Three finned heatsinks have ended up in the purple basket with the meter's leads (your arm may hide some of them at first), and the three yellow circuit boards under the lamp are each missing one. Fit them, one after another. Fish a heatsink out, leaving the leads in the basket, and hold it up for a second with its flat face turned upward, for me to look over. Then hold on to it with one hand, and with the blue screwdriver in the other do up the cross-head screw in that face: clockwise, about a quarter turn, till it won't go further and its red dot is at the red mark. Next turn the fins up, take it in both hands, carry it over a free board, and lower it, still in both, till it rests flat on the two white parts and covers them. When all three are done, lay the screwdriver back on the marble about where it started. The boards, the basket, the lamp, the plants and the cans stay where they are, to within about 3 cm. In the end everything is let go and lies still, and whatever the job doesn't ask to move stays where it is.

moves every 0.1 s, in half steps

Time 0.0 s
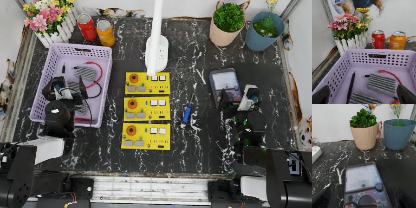C569 R578697339496521598600509502093 L423690347485514598599510514093

R492504500496502501500 L498504507495492495500
R482506500494504501500 L497506513490486492500
R471510501488508501493 L493508522484474485500
R465510500486512501493 L492504529483464481500
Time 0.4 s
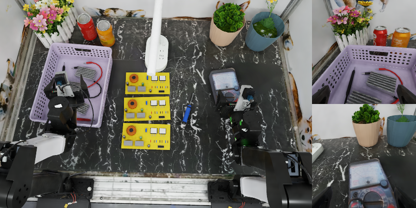C569 R573699339495525597600509502089 L423691349480520596598507519093

R463510501482516502490 L488508526478456478493
R465512500480522501494 L482518519474452477493
R466514496476524502491 L478528509470450478493
R469516491475526500494 L478538503468448479500
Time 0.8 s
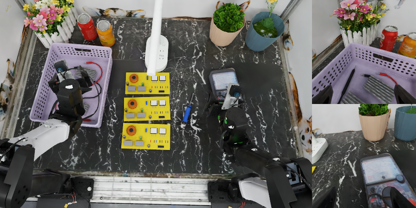C569 R563699339498534594600510499077 L423690355466531588593499537084

R474518486475528500492 L481544498467448481500
R475518483475528500494 L482542494467448481500
R476516479477528497492 L481540490467448483494
R476512477477528497494 L480536484469446483494
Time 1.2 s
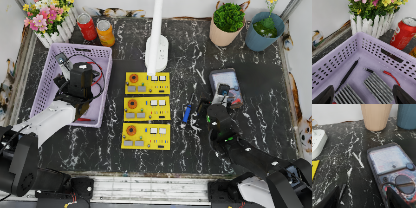C569 R555702336504544590599509491067 L423693358452547574583496556079

R475512471479526497492 L482538478470446485494
R476514469479526497494 L485538471468446487500
R477520464480526494492 L487538464469446489495
R479522464480526493494 L487534462469446491500
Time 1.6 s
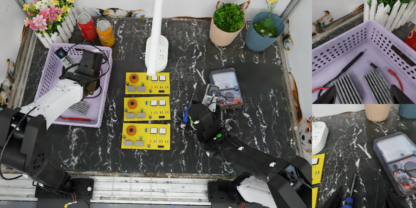C569 R547703332509553585598508484057 L424697359443561555567496574073

R479516464480526493493 L490530457469446491500
R481510465482524492495 L492526457468446493500
R483506465484524492493 L495520454468446493495
R487506462484522492495 L501518451467448491495
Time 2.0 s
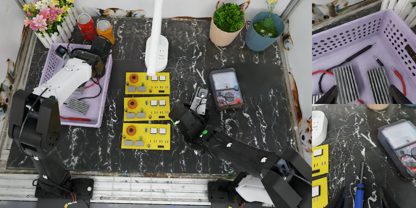C569 R539705328515560579597506477048 L425700359437570534547499588069

R491512461485522489492 L503518444465450492494
R496512466489520488494 L502516440466456494500
R501514471491518488500 L498516441468462495500
R512506481495514489500 L493512444473472500500
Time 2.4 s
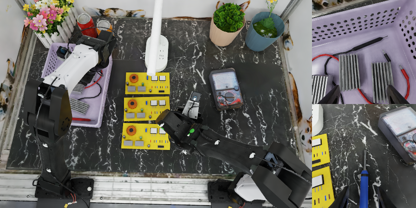C569 R535707323520566573596502472042 L427702357437577515529505596064

R514502488500512492500 L493514452478480501500
R515502494502510491500 L495516460480486503500
R512504497502506491500 L495518468482488502500
R510506498502506491500 L495520472484488504500
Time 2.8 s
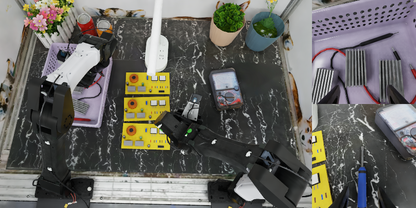C569 R535709322522567571595502469042 L428704354438578508523509597064

R508504498504504491500 L496520474484490504500
R508506498504504491500 L496518474484490504500
R508502498504504491500 L494512477484492504500
R508498500504504493500 L495506479486494503500
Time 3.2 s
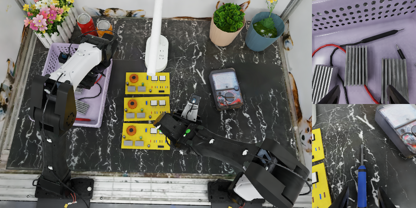C569 R535710321523567571595501468042 L428707353438579504520510598064

R510496500504504493500 L492502477487496505500
R510496500504504493500 L491500478487498505500
R510496500504502493500 L491500478487498505500
R510496500504502493500 L491500478487498505500
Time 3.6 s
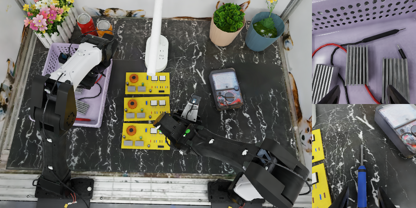C569 R535710321523566571595501468042 L428707353438579503519511598064

R508496500502502493500 L491500481489498505500
R508498500502502493500 L492502485491498504500
R506500499 L496500491495498503500
R504500499 L497498495
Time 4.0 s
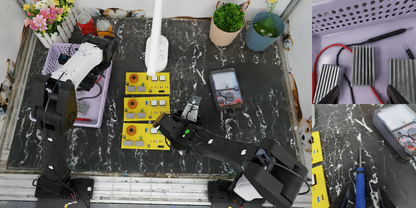C569 R536710322526564572594500467042 L428707350437578499518516597064

hold
hold
hold
hold
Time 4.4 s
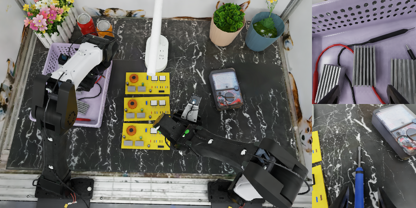C569 R536710321526564572594499467042 L427707350437578498518516597064

hold
R495520505498496500500 L494518501503502497500
R492536510 L489532498506504492500
R490540511498494500500 L489534498506504492500
R494540508499494502500 L494528501508504492500
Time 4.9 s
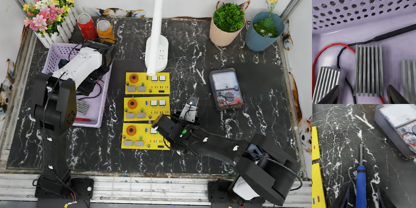C569 R536714322526564572595497468042 L425713348437577496517519597064

R495534505499494504500 L503512514514504490500
R495532503499496504500 L507510511512504491500
R497530503 L508508508510504491500
R497528503 L506504509508504492500
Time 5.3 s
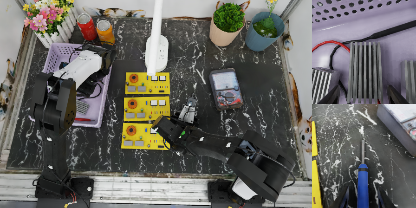C569 R535718323525564573595498469042 L425717348438578498518516597064

R498524500 L506502507508502492500
R500524500 L505502505506502492500
R502524500 L505506503507502494500
R502524500 L507508502507502494500
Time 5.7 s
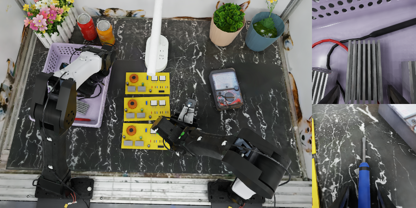C569 R535720323525564573595498469042 L425719348438579499518515597064

R502518500499496502493 L505504503507502494494
R502514500499498502494 L505500505507502494494
R502510500 L507496504505502495500
R502508500 L505494503505502495500
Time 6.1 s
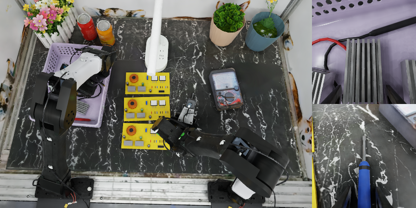C569 R535721323524564573595499469036 L425720348438579500518514597059

R502508500 L505494503505502495500
R502508500 L505494503503502495500
R502508500496498501489 L505492503503502495492
R501508498496498501489 L505490503503502495492
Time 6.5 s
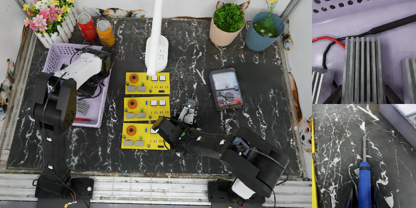C569 R535721323524564573595500469029 L426720349440580500519514597053

R501508496496498499494 L502490501503502497495
R503508495 L500494500
R503508495
R503508495
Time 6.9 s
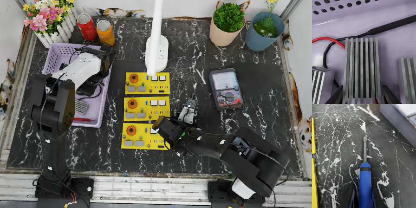C569 R535721323524564574595500470026 L426719349441580502520512597051

R503508495496498499491 L500502498498500500492
R503508495496498499491 L500502498498500500492
R503506495496500499495 L500502498498500500495
R507506494
